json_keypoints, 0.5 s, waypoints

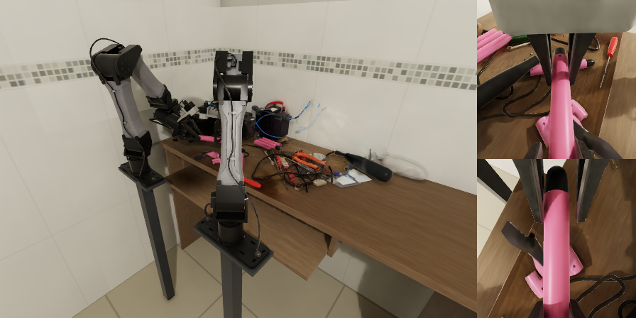R 271 105 95, -23 43 -87, 89 45 -1, 19. L 238 179 94, 40 -82 -42, -90 -44 0, 27. Camera -314 -545 490, 64 59 -49, 68 -74 0
{"right": {"points": [298.6, 52.8, 199.6, 253.8, 96.0, 95.1, 288.8, 113.5, 94.7]}, "left": {"points": [190.3, 277.1, 144.1, 216.8, 168.6, 94.3, 258.7, 188.9, 94.1]}}

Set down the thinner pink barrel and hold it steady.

{"right": {"points": [299.4, 53.0, 199.5, 260.3, 98.9, 94.8, 285.5, 111.5, 94.7]}, "left": {"points": [189.8, 276.6, 143.4, 228.2, 173.8, 93.8, 246.2, 182.5, 93.6]}}
